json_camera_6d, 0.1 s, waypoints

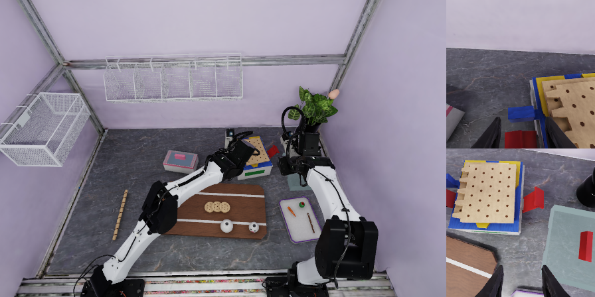R 235 56 883, -17 2 99, 97 -19 17, 41. L 23 4 981, -11 -36 93, 99 -7 9, 46. Camera 881, -1 -64 -77
{"right": {"position": [0.235, 0.056, 0.883], "rotation": [-0.194, -0.981, -0.016, 0.967, -0.194, 0.166], "gripper": 0.041}, "left": {"position": [0.023, 0.004, 0.981], "rotation": [-0.035, -0.929, -0.368, 0.993, -0.073, 0.091], "gripper": 0.046}}

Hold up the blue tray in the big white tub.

{"right": {"position": [0.235, 0.055, 0.883], "rotation": [-0.194, -0.981, -0.016, 0.967, -0.194, 0.166], "gripper": 0.041}, "left": {"position": [0.022, 0.003, 0.995], "rotation": [-0.037, -0.929, -0.368, 0.993, -0.075, 0.091], "gripper": 0.046}}
